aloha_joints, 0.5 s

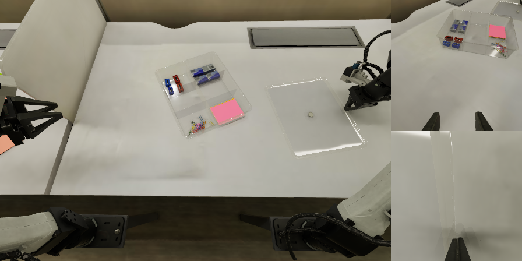R joints -30 134 111 -68 -1 -40, 390 -531 21, -1 3 -100, 18 -98 -3, 1. L joints 42 89 65 -77 64 101, 277 357 190, 55 -72 -42, -79 -61 2, 34. Camera 64 -2 552, 41 2 -91, 1 -100 -2
[0.741, 1.559, 1.137, -1.337, 1.123, 1.760, 0.36, -0.525, 2.342, 1.932, -1.181, -0.024, -0.702, 0.01]

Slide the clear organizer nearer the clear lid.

[0.741, 1.559, 1.137, -1.337, 1.123, 1.760, 0.37, -0.525, 2.365, 1.936, -1.161, -0.012, -0.695, 0.32]
